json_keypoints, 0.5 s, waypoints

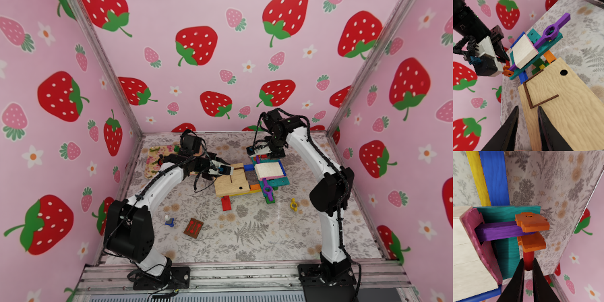R 439 -133 186, 25 5 -97, 95 15 26, 14. L 348 63 220, 22 -81 -55, -78 20 -60, 30. Camera -107 71 893, 63 -1 -78, -2 -100 0
{"right": {"points": [409.1, -138.7, 301.6, 423.4, -135.1, 181.3, 455.5, -130.1, 189.9]}, "left": {"points": [321.7, 160.2, 285.7, 328.2, 68.1, 204.9, 367.2, 58.3, 234.9]}}

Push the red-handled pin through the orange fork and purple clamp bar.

{"right": {"points": [408.5, -133.0, 301.5, 428.9, -128.7, 182.9, 448.0, -125.8, 188.0]}, "left": {"points": [322.3, 159.5, 285.3, 329.1, 67.6, 204.5, 367.8, 58.0, 233.9]}}
